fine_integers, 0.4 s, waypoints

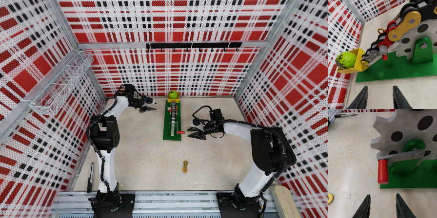R 338 -102 105, 7 87 -48, 100 -8 0, 35. L 497 117 177, 16 -88 -44, -90 6 -43, 35. Camera -50 52 806, 64 0 -77, -1 -100 -1
33778,-10217,10494,-16414,-15119,-9717,3519,49736,11740,17697,13639,-19001,13122,3526

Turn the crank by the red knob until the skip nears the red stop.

34069,-6779,10617,-16299,-15105,-9644,3554,49610,11735,17425,13667,-18947,13028,3550
